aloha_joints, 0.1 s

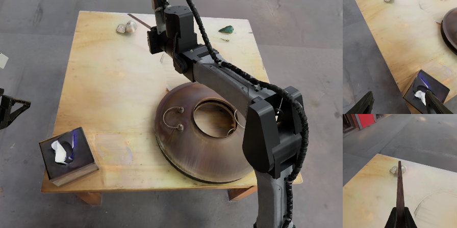R joints 26 125 104 -1 4 2, 584 -25 209, 86 34 -38, 37 -93 0, 11. L joints 13 67 69 -54 28 31, 305 291 249, 62 -33 -71, -47 -88 0, 69. Camera 3 -1 704, 50 -10 -86, -5 -99 9
[0.231, 1.178, 1.198, -0.949, 0.481, 0.545, 0.74, 0.459, 2.185, 1.815, -0.021, 0.072, 0.034, 0.12]

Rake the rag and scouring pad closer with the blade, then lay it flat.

[0.230, 1.178, 1.201, -0.952, 0.484, 0.547, 0.75, 0.449, 2.338, 2.016, -0.091, 0.031, 0.012, 0.00]
